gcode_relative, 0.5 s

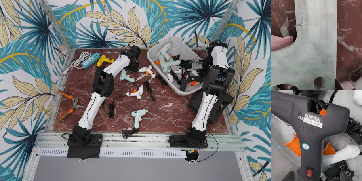R 428 -418 88, -2 11 -99, 100 -4 -2, 65. L 522 41 17, 33 -4 -94, -14 -99 -1, 41. Camera -167 -9 928, 49 2 -87, 2 -100 -2

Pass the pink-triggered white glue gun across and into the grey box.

T1 G91 G1 X0.0 Y2.6 Z69.9 A-1.5 B-8.3 C-1.1 S64.8
T2 G91 G1 X-3.5 Y1.0 Z43.7 A-1.1 B-1.5 C-0.1 S0.0
